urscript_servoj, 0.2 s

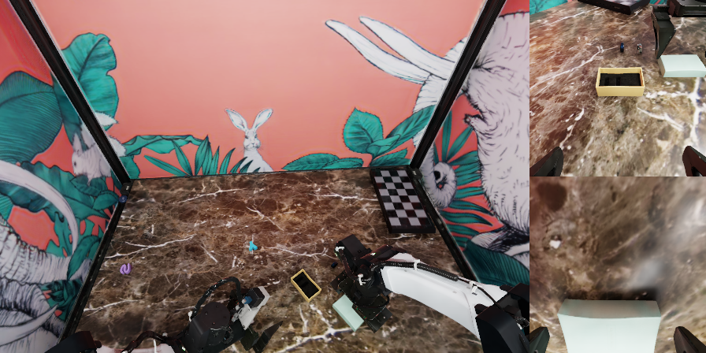R joints 27 87 48 -49 1 83, 212 -197 33, 1 0 -100, -82 -57 -1, 96. L joints -50 80 11 46 4 2, 204 35 74, 52 -75 -41, -82 -57 0, 94. Camera -43 24 804, 70 0 -72, -4 -100 -3
servoj([0.4700, 1.5195, 0.8293, -0.8618, 0.0092, 1.4404]) # right
rq_move(1) # right
servoj([-0.8781, 1.3983, 0.1851, 0.7952, 0.0711, 0.0408]) # left
rq_move(6) # left

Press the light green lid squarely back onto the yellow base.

servoj([0.4705, 1.5619, 0.8078, -0.8084, 0.0088, 1.4402]) # right
rq_move(0) # right
rq_move(5) # left
